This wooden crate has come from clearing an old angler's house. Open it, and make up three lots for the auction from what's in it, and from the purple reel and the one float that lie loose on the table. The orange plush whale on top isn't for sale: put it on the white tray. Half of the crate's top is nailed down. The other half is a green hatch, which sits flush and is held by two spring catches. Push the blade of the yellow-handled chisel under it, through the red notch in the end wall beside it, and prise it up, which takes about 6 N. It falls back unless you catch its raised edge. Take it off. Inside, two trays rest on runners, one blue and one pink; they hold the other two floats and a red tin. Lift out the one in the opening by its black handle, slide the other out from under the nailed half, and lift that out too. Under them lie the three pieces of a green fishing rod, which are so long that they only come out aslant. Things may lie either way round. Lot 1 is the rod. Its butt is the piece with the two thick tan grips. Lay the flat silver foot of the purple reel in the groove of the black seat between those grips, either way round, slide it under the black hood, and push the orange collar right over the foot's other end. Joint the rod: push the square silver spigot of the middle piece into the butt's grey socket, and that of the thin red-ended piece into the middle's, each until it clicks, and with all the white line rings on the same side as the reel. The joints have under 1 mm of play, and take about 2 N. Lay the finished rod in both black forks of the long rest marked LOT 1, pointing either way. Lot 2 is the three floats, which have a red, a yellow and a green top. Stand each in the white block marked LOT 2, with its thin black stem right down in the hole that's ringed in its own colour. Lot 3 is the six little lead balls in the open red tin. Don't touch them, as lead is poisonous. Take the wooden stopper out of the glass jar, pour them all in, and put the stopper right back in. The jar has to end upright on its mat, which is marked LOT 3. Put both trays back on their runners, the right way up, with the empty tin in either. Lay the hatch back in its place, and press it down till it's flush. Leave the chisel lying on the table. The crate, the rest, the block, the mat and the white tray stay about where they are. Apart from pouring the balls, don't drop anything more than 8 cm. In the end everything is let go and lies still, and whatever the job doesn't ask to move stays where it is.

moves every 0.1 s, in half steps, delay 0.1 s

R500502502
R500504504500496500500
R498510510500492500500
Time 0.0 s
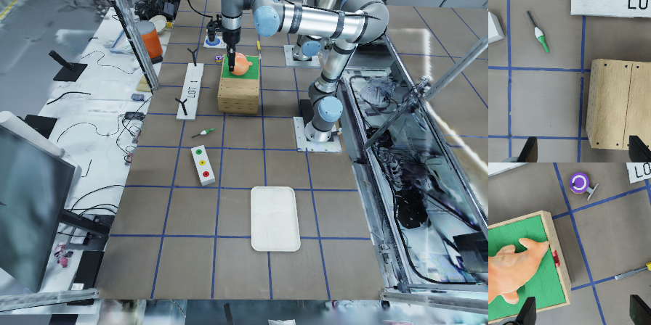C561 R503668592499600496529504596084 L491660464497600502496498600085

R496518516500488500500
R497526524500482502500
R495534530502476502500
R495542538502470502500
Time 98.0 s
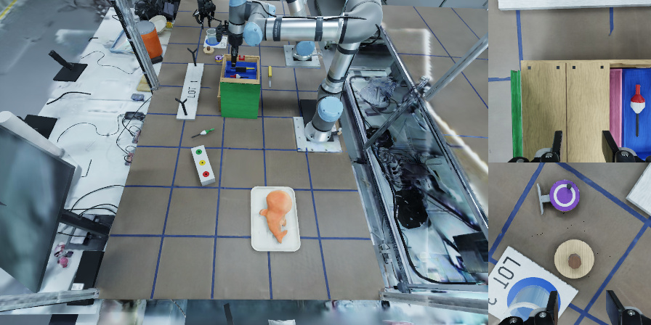C561 R441710630500600500417499445046 L492687507492600504504496600040

L528618721496500490500
L548632737494500490500
L545608691496500492500
L553606681494500492500
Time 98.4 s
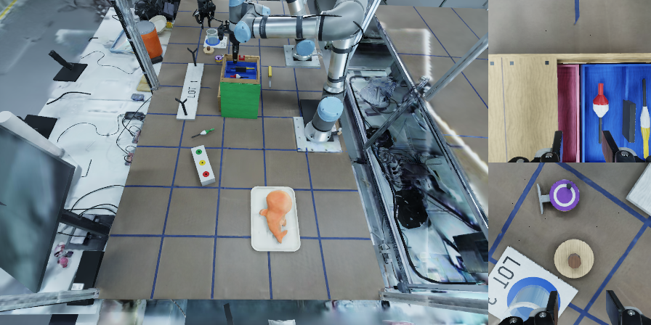C561 R441710630499600500417499445046 L495701533497600502504498600040

L548584639496500494500
L535560597
L524538561
L513520534
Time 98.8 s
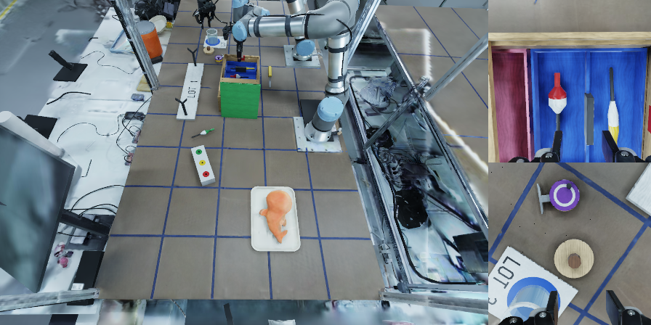C561 R441710630499600500417499445046 L500711550500600501504499600040

L506510518
L502504508
hold
L496498496
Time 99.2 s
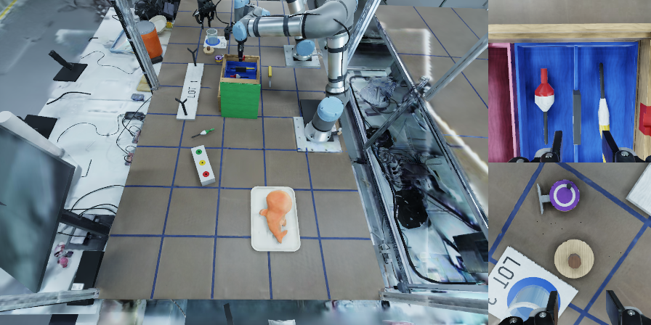C561 R441710630499600500417499445046 L502714554500600500504500600040

L496496494
L496496494
L498496494
L498496494
L500496496
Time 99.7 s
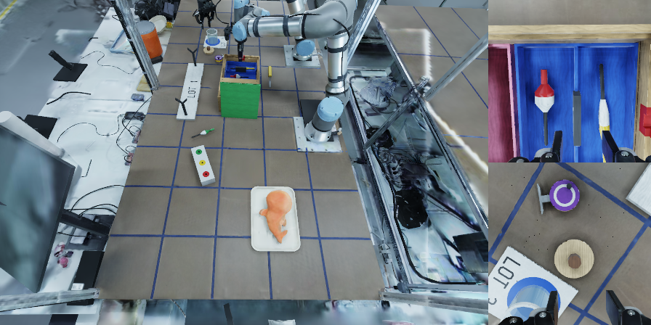C561 R441710630499600500417499445046 L501714554500600500504500600040

hold
hold
hold
hold
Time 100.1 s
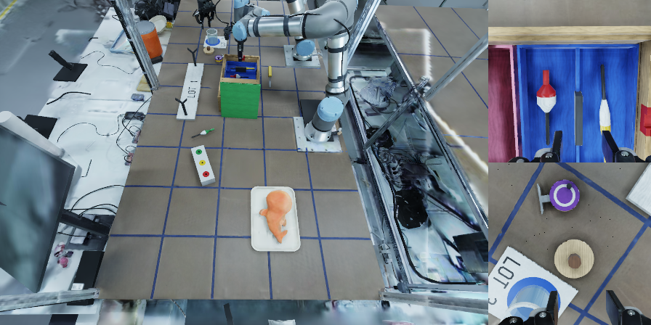C561 R441710630499600500417499445046 L501713553500600500504500600040

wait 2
L500514502500500500488
L502526502500500500488
L502536502500500500488
L502546500
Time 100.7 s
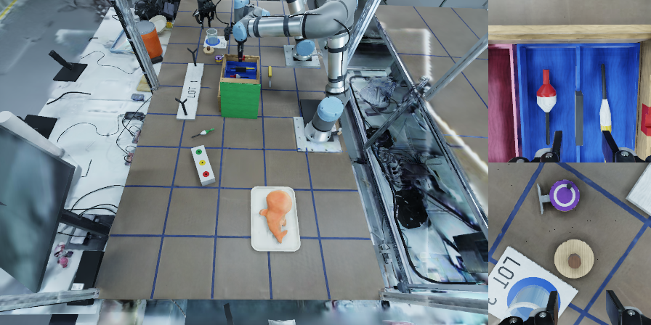C561 R441710630499600500417499445046 L501714553500600500504500600037

L502548500500500500495
L502546500
L500538500
L500534500
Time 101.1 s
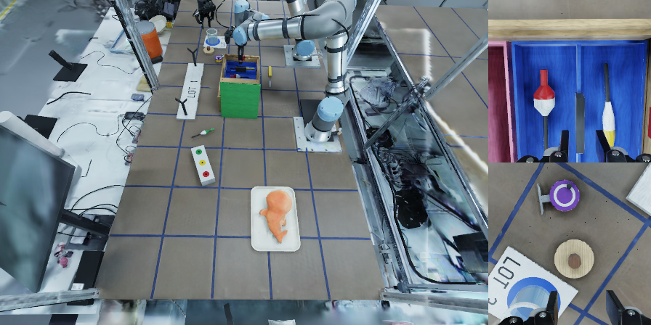C561 R441710630500600500417499445046 L502719553500600500504500600028

L500532502
L500532502
L500530502
L500530502
